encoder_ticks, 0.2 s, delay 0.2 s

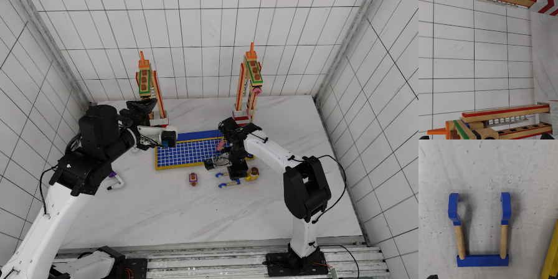R joints 29 111 88 -63 -6 -72, 328 -102 75, 1 13 -99, 98 20 3, 79. L joints -26 69 86 -36 5 81, 330 128 412, 81 -49 -32, -36 1 -93, 76. Camera -99 -2 933, 55 -2 -83, -4 -100 0
2377,3313,3054,1335,1975,1224,79,1756,2831,3029,1641,2101,2969,76

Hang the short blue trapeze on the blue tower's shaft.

2379,3316,3047,1324,1971,1222,80,1756,2831,3029,1641,2101,2969,77
